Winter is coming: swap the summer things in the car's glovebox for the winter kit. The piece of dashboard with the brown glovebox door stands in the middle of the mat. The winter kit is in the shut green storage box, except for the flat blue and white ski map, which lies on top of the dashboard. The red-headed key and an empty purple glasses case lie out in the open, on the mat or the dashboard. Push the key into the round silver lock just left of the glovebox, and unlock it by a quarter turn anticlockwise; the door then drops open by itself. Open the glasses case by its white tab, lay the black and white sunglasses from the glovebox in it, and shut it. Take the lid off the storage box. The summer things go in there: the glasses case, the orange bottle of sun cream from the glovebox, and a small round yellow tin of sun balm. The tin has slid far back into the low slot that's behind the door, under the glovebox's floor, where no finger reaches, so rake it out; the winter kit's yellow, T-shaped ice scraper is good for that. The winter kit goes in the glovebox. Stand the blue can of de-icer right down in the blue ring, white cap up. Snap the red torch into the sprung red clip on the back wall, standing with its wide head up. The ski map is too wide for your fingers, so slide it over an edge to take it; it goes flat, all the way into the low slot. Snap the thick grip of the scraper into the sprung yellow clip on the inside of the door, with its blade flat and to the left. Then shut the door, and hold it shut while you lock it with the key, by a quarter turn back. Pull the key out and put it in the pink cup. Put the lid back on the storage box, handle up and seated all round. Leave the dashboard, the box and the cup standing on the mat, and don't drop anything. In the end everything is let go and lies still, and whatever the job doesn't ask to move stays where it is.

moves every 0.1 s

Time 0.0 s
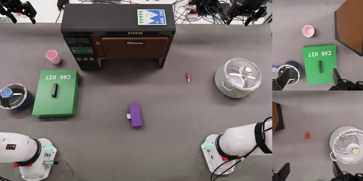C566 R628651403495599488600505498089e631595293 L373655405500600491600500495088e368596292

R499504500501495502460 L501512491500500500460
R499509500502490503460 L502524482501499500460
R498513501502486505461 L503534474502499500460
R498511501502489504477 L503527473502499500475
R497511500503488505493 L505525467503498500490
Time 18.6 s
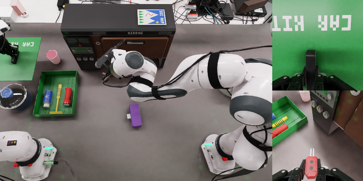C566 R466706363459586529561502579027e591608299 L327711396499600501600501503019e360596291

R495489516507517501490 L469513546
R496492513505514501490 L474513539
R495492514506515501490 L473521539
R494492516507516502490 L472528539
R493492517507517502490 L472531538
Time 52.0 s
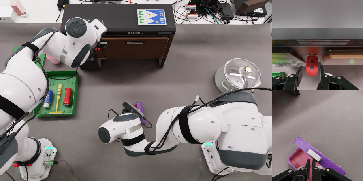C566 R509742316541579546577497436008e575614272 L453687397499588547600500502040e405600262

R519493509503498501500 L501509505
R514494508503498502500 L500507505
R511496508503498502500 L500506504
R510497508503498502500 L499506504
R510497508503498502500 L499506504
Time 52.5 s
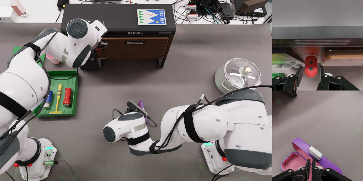C566 R515742317541579545577496436008e578611272 L453689398499588547600500502040e405600263

R510498508503498503500 L499507504
R509497508503498503500 L499508504
R510497508504498503500 L499508504
R507496507504498502500 L499507504
R504495507504498502500 L499505503
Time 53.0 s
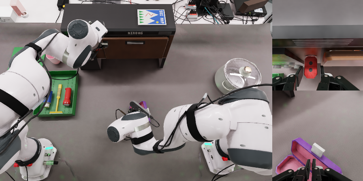C566 R518743317541579545577496437008e579610272 L453690399499588547600500502040e406601264

R501495507503498502500 L499504503
R499494507503498503500 L499504502
R499495507503498503500 L499504502
R499495507503498502500 L499503502
R500495505503499502500 L499502502
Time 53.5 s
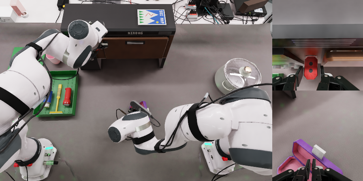C566 R518742318540579547578498437008e580609273 L453691399499588547600500502040e406601265

R500497503
hold
hold
hold
hold
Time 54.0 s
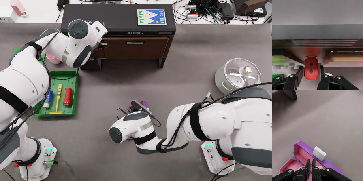C566 R518742319539579548578500438008e581608273 L453691399499588547600500502040e405600265

hold
hold
hold
hold
L499500500500500500469
L499500500500500500469
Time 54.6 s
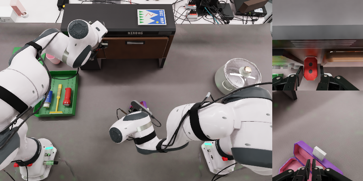C566 R518742319538579548578500438008e581608273 L453691399499588547600500502033e405600266

L499500500500500500471
L500499500500500500481
L500499500500500500481
L500499500500500500481
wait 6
L500499502500500498490
L500499503500500496490
L501499504500500488490
L501499505500500479490
L501499505501500472490
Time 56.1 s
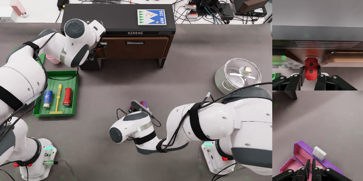C566 R518742319538579548578500438008e581608273 L453691399505588546600493503028e401599267

L501499505502500468490
L502499505502501467490
L501499505502501467490
R496487495 L501499505504500470490
R492473490 L501498506505499476490
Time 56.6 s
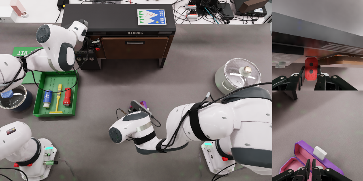C566 R518742319538579548578500438008e581609273 L453691399537581546590457502028e384593274

R493474490 L501499505505498482490
R496476490 L501499505504498488490
R495476496503495498500 L500499506504498488490
R499481497503495498500 L500499505504498489490
R494477501507489496500 L500499505504497486490
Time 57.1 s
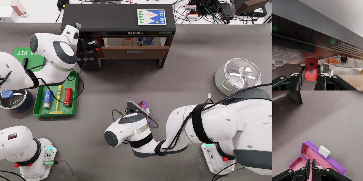C566 R513735318537576553580503440008e582608272 L454691399552569551579439502028e381593277

R497481500505491497500 L500499505504497488490
R493481505508488496500 L501499505504497484490
R491482510511485495500 L501499505503498479490
R488481514515481494500 L501499505503498475490
R488483515516480493500 L501499505502499473490
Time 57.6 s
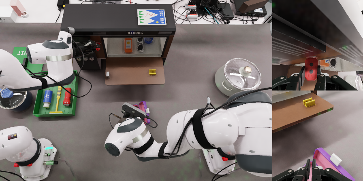C566 R508730322530568567589506454008e581608270 L454690399563556555565424503028e380593278

R488487515517480493500 L501499505502500472490
R490489515517481493500 L501499505502500472490
R490490516517481494500 L501499505502499471490
R490489517517481494500 L501499505503498472490
R491489516516482494500 L502499505503498473490
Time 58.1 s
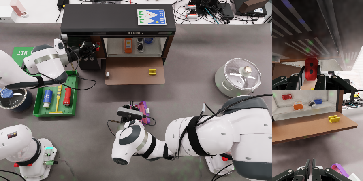C566 R500725329511546588598506484008e579610266 L454690399580527554531405502028e377593282

R494489514515484495500 L502499505502498476490
R496490511512487495500 L502499505502498480490
R498492509510489496500 L502499505502497483490
R500492507508491497500 L502499505502497486490
R501493506508493497500 L502499505502496488490
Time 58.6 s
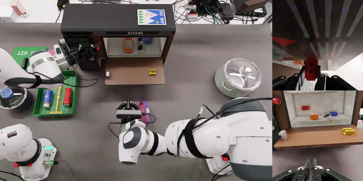C566 R495722333498533594600503501008e578611265 L454690399584508553508400502028e371595290

R502494506507493497500 L502499505502496490490
R502494506507494497500 L502499505502496490490
R502495506506494498500 L502499505502497490490
R504496504505496498500 L502499505502497493490
R506497502503498499500 L502499505502497495490
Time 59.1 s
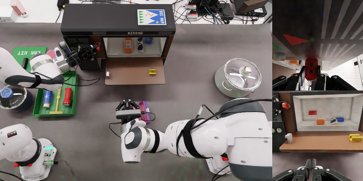C566 R493720335491527596600501509008e578611265 L454690399584499554498400502028e369597295

R508497500 L502499505501497497490
R508497500 L502499505501497499490
R508497500 L502499505501497499490
R508497500 L502499505501497499490
R508497500 L502499505501497499490
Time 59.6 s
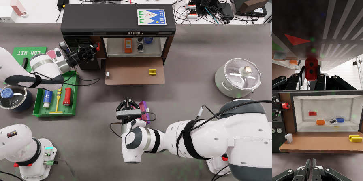C566 R494720336491526596600500509008e578611264 L453690399584499554497400502028e368597295

R506497500 L502499505501497499490
R504497500 L502499505501497499490
R502497500 L502499505501497499490
R501497500 L502499505501497499490
R501497500 L502499505501497499490
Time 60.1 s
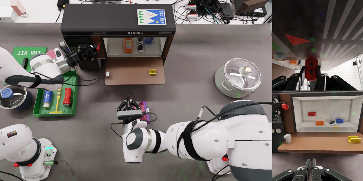C566 R495720336491526596600500509008e578611263 L453690399584499554497400502028e368597295

R501497499 L502499505501497499490
L502499505501497499490
L502499505501497499490
L502499505501497499490
L502499505501497499490
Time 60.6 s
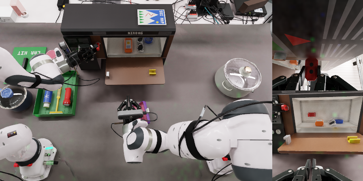C566 R495719335491526596600500509008e579611264 L453690399584499554497400502028e368597295

R499502500 L502499505501497499490
R499502500 L502499505501497499490
R499502500 L502499505501497499490
R499502500 L502499505501497499490
R499502500 L502499505501497499490
R499502500 L502499505501497499490
L502499505501497499490
L502499505501497499490
R499501500500500499540 L502499505501497499516
R499501500500500499540 L502499505501497499516
R499501501500500499540 L502499505501497499516
R499501501500500499537 L502500504501497499508
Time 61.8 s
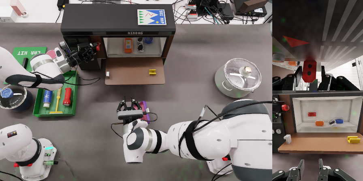C566 R495719335491526596600500509041e579611264 L454689400584498555496400502043e368597296

R499501501500500499525 L501501502
R499501501500500500513
hold
hold
hold
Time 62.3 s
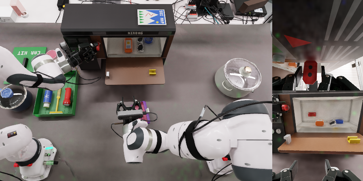C566 R495719335491526596600499509060e579611264 L454690401583497556496400501043e368598297

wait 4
L490500490
L481500481
L472501473
L465500466
L464510464499503507500
L466520464497507511500
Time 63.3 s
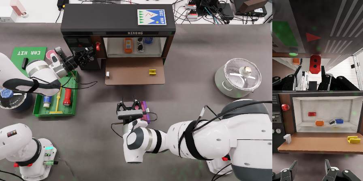C566 R495720335491526596600499510060e579611264 L447692396582496557495400501043e368596293

L469526466496509513500
L470531471494510515500
L470536475492510517500
L474533479492510516500
L472533483491510518500
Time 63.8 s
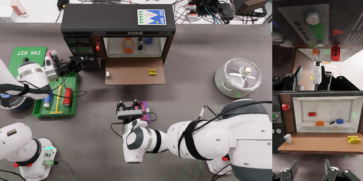C566 R495720335491526596600499510060e578611264 L438705387587513548512401505043e367595291

L470534485491511521500
L475525491493508517500
L473522495492508518500
L471525495491509520500
L466527496490509524500
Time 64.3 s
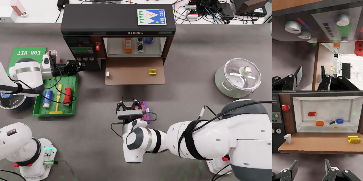C566 R495720335491526596600500509060e578611264 L429718383586539533538408511043e366595291

L463526499490509525500
L462524501490509525500
L462522501491509526500
R504494513498501499500 L466518502492507523500
R508489527496501498500 L470514502493505521500
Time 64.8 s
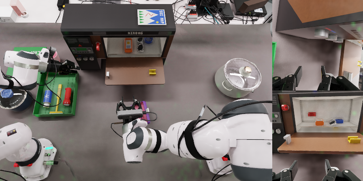C566 R495720337491526596600500509060e579610264 L417727382573566518564425513043e366595291

R511483538494501497500 L473512501494504519500
R510481534494501497500 L479509501496503514500
R512477534493501496500 L478508500496503514500
R513476534493501496500 L475509499496503516500
R515476536492500496500 L472509499495503518500
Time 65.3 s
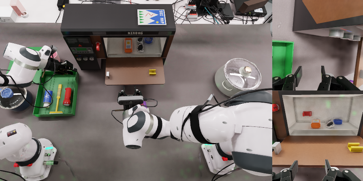C566 R498716351495533594600499506060e582608271 L410731381561578509578438512043e367595291

R514480529494500496500 L477506501496502514500
R515481531493500496500 L477504500497502514500
R515483532492500496500 L474505498497502516500
R515483536491501496500 L470506496497503518500
R513484530493501496500 L475503497498502515500
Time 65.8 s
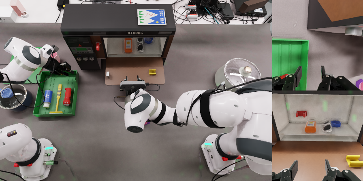C566 R502711366498540592600496504060e587605276 L403734379548588502587452510043e367595291

R512485531492501496500 L474502494499501515500
R512487532491502496500 L471502491499501517500
R513487536490502496500 L467502487499502519500
R511489529491502497500 L471500487500501516500
R511489530491502496500 L468499483500501517500
